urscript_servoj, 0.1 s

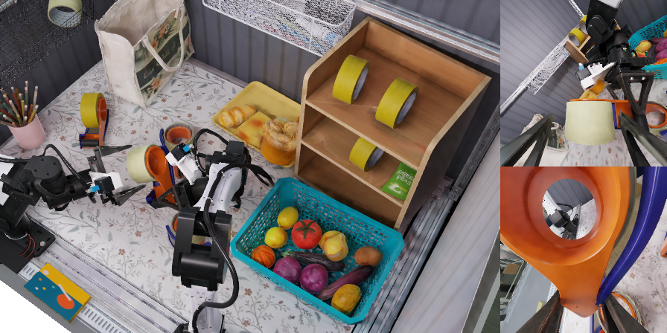R joints 24 99 75 -66 -62 -54, 221 -43 169, -36 81 -47, 85 8 -53, 47. L joints -74 58 31 22 -42 43, 198 23 262, 85 -52 -5, -40 -57 -72, 89. Camera -249 -593 1248, 49 33 -81, 55 -83 -1
servoj([0.4117, 1.7262, 1.3003, -1.1544, -1.0760, -0.9354]) # right
rq_move(123) # right
servoj([-1.2969, 1.0137, 0.5422, 0.3918, -0.7308, 0.7453]) # left
rq_move(2) # left

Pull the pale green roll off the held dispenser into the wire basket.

servoj([0.4113, 1.7262, 1.3003, -1.1538, -1.0760, -0.9339]) # right
rq_move(249) # right
servoj([-1.2065, 1.0546, 0.4789, 0.4987, -0.6212, 0.7561]) # left
rq_move(0) # left
